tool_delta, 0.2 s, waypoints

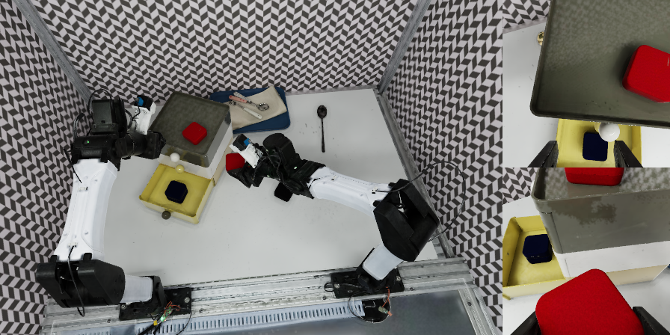R -53 770 452, -78 48 39, 45 0 89, 69. L -275 676 471, 18 77 62, 97 -2 -25, 43. Camera 942, -1 87 49, 100 2 0

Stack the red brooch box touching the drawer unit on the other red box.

R548495477496503501459 L492506477499521505501
